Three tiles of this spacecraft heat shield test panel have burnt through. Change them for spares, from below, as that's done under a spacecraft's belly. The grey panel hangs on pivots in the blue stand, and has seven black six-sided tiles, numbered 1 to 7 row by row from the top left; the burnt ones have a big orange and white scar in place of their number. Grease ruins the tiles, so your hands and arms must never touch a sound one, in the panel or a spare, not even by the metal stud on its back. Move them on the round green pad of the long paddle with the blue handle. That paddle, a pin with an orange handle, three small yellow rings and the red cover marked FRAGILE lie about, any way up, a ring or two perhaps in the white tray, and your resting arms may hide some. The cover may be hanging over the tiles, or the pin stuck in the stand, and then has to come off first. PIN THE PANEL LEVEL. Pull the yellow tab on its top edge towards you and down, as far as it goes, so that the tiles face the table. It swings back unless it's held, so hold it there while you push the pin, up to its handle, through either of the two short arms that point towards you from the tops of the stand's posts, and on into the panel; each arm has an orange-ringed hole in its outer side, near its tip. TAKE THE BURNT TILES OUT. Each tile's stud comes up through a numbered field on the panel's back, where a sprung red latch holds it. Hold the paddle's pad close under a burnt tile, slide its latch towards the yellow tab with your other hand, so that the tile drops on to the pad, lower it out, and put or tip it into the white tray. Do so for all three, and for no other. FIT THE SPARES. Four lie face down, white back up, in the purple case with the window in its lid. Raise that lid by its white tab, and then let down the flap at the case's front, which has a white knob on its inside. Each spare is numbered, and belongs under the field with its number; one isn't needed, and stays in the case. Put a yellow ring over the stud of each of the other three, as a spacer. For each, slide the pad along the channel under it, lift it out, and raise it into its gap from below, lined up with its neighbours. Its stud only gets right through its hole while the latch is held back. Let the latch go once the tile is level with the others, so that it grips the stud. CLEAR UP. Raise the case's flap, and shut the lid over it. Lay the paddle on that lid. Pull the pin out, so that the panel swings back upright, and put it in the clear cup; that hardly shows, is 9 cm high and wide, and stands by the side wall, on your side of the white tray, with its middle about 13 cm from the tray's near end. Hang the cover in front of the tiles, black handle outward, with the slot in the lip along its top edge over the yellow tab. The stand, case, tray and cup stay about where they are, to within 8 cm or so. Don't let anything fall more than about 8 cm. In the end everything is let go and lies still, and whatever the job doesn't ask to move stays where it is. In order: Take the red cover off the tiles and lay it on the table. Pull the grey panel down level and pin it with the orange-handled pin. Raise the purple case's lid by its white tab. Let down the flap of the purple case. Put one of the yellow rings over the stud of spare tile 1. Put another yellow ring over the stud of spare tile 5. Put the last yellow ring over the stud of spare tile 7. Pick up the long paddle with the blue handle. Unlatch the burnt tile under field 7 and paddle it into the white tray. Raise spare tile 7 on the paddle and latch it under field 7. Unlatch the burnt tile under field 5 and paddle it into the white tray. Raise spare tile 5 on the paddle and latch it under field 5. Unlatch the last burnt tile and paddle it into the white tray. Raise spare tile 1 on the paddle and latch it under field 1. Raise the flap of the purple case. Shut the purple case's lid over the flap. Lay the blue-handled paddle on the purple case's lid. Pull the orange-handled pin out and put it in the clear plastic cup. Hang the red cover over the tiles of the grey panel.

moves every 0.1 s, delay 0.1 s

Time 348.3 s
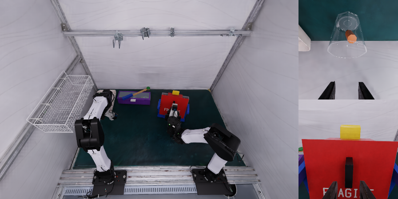C549 R544673384522507597598498478032 L405681369440580501500501400029

R505490483499502500500
R505497491
R505502495
R505502497
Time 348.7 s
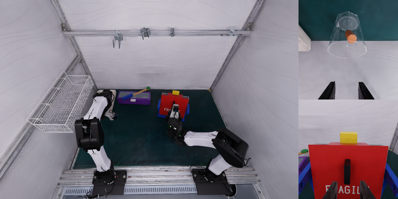C549 R544669379522507597598499478032 L405681369440580501500501400029

R505501497
R505501497
R505501498
R504500498
